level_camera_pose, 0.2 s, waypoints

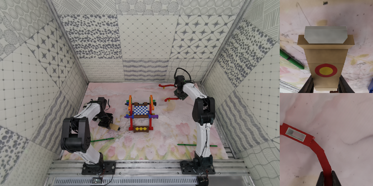R 356 818 630, 29 91 28, 59 6 -80, 14. L -212 825 372, 24 97 -8, 30 0 95, 40. Camera 881, 0 77 64, 100 0 0
R589704408529591528559506420014 L447706343524597492530500595040

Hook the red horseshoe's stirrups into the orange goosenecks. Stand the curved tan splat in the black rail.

R589705408530591528559505420000 L447706343524597492530500595000
